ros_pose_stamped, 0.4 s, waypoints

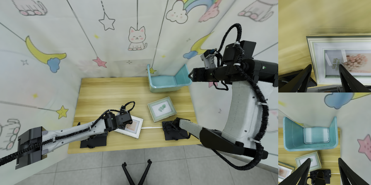R 272 -359 309, 46 -1 -89, -3 -100 0, 67. L 55 115 43, 1 -1 -100, -36 -93 1, 67. Camera 46 -1 722, 33 -6 -94, -7 -100 4
right_pose: {position: {x: 0.2720, y: -0.3595, z: 0.3092}, orientation: {x: 0.971, y: -0.016, z: 0.238, w: 0.003}}
right_gripper: {position: 0.0671}
left_pose: {position: {x: 0.0549, y: 0.1150, z: 0.0430}, orientation: {x: 0.983, y: -0.184, z: 0.004, w: 0.006}}
left_gripper: {position: 0.0670}

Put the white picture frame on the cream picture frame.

right_pose: {position: {x: 0.2720, y: -0.3595, z: 0.3092}, orientation: {x: 0.971, y: -0.016, z: 0.239, w: 0.003}}
right_gripper: {position: 0.0680}
left_pose: {position: {x: 0.0537, y: 0.1209, z: 0.0373}, orientation: {x: 0.983, y: -0.183, z: -0.004, w: -0.007}}
left_gripper: {position: 0.0637}
